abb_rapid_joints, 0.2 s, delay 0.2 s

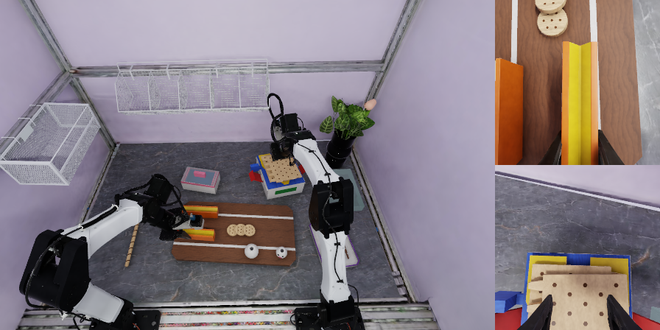R joints 11 129 120 -47 -2 -4, 564 -197 128, 54 14 -83, 24 -97 0, 52. L joints -17 89 56 -44 28 76, 259 137 67, 2 -50 -87, -99 10 -9, 28. Camera -118 -63 881, 64 -1 -77, -2 -100 -1
T_ROB_R: MoveAbsJ [10.5,129.3,120.4,-47.1,-2.0,-3.9], vmax, fine, tool0;
T_ROB_R: g_MoveTo 51.8;
T_ROB_L: MoveAbsJ [-17.5,89.3,55.6,-44.1,27.5,76.0], vmax, fine, tool0;
T_ROB_L: g_MoveTo 28.1;

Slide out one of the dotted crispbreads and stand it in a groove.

T_ROB_R: g_MoveTo 50.9;
T_ROB_L: MoveAbsJ [-17.0,89.1,53.6,-46.4,28.7,75.8], vmax, fine, tool0;
T_ROB_L: g_MoveTo 0.0;
